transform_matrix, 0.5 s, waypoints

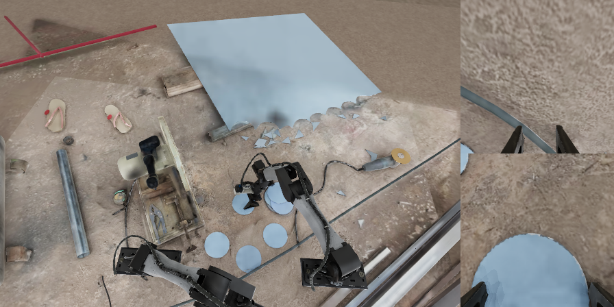R 354 -16 21, -32 59 -74, 94 32 -15, 93. L -102 15 71, 1 2 -100, -95 32 0, 31. Camera -111 44 1224, 52 1 -85, 5 -100 2
right matrix: -0.149 0.937 -0.316 0.354 0.741 0.317 0.591 -0.016 0.654 -0.147 -0.742 0.021; gripper: 0.093
left matrix: -0.321 -0.947 0.005 -0.102 -0.947 0.321 0.017 0.015 -0.018 0.001 -1.000 0.071; gripper: 0.031

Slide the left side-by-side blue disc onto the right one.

right matrix: -0.142 0.930 -0.339 0.305 0.785 0.314 0.533 -0.044 0.603 -0.190 -0.775 0.006
left matrix: -0.321 -0.947 0.005 -0.102 -0.947 0.321 0.018 0.015 -0.018 0.001 -1.000 0.071; gripper: 0.032
